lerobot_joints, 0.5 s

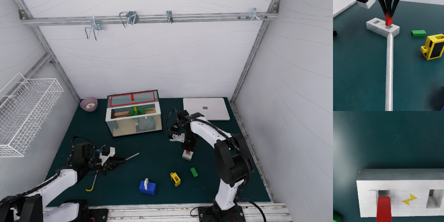R joints 22 102 75 -64 0 -45, 297 -185 75, 1 -1 -100, 92 -40 1, 12. L joints -2 65 20 -1 68 42, 213 145 125, 24 -93 -26, -97 -25 0, 16. Camera -129 -75 856, 67 0 -74, -2 -100 -2
{"right_j1.pos": 22.1, "right_j2.pos": 102.1, "right_j3.pos": 75.3, "right_j4.pos": -63.6, "right_j5.pos": 0.3, "right_j6.pos": -45.4, "right_grip.pos": 12, "left_j1.pos": -1.6, "left_j2.pos": 65.5, "left_j3.pos": 19.7, "left_j4.pos": -0.7, "left_j5.pos": 68.2, "left_j6.pos": 41.9, "left_grip.pos": 17}

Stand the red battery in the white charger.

{"right_j1.pos": 21.9, "right_j2.pos": 104.0, "right_j3.pos": 72.0, "right_j4.pos": -59.3, "right_j5.pos": 0.1, "right_j6.pos": -45.3, "right_grip.pos": 0, "left_j1.pos": -1.6, "left_j2.pos": 65.5, "left_j3.pos": 19.7, "left_j4.pos": -0.7, "left_j5.pos": 68.2, "left_j6.pos": 41.9, "left_grip.pos": 0}
